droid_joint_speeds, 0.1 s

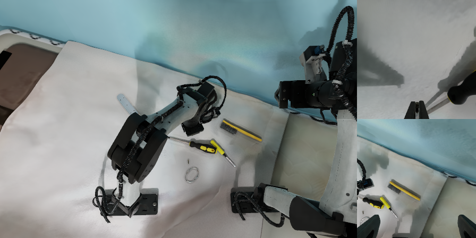R joints -13 78 100 -86 -7 -11, 273 -271 318, 45 2 -89, 1 -100 -2, 94. L joints -39 112 77 -56 0 31, 276 9 43, -1 0 -100, -94 -34 1, 5. Camera -7 53 867, 36 0 -93, -2 -100 -1

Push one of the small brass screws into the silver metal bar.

[0.00, 0.00, 0.00, 0.00, 0.00, 0.00, 0.00, -0.04, 0.07, -0.24, 0.38, -0.07, -1.05, 1.00]
